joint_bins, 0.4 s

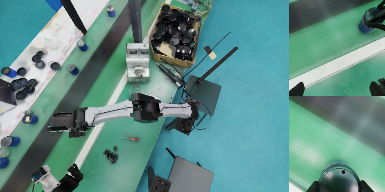R joints 33 144 130 -45 1 0, 512 102 60, 43 27 -86, 54 -84 0, 57. L joints 14 95 72 -38 21 31, 405 268 138, 53 -23 -82, -39 -92 1, 93. Camera 153 3 778, 15 -28 -95, -90 -43 -2

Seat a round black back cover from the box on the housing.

128 128 129 128 128 128 149 128 128 128 128 128 128 255
